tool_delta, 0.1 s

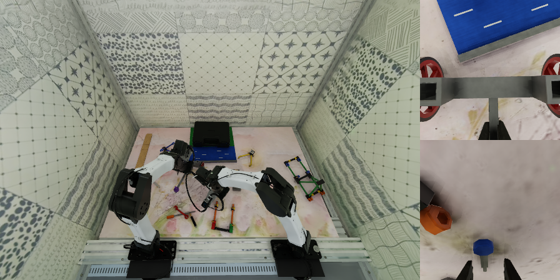R 44 857 362, 14 97 22, -77 -4 64, 28. L -129 812 473, 21 92 33, 95 -10 -31, 8. Camera 877, -1 77 64, 100 1 0

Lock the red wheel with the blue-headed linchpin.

R497496507502500501501 L500500500500500500492
